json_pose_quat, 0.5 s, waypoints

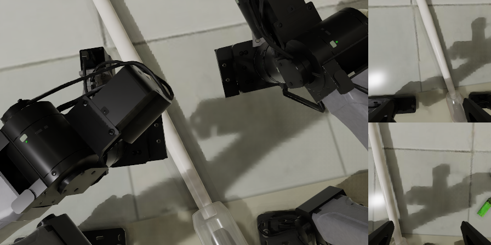R 240 -119 228, 39 5 -92, 14 -99 0, 92. L 145 93 240, 35 -10 -93, 3 -99 11, 92. Camera -31 19 850, 29 -3 -96, -10 -100 0
{"right": {"position": [0.240, -0.119, 0.228], "rotation": [0.013, -0.977, -0.068, -0.201], "gripper": 0.092}, "left": {"position": [0.145, 0.093, 0.240], "rotation": [0.054, 0.983, 0.023, 0.176], "gripper": 0.092}}

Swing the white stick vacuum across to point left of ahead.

{"right": {"position": [0.226, 0.012, 0.141], "rotation": [0.019, -0.973, -0.137, -0.183]}, "left": {"position": [0.010, -0.023, 0.149], "rotation": [0.067, 0.985, 0.140, 0.068]}}
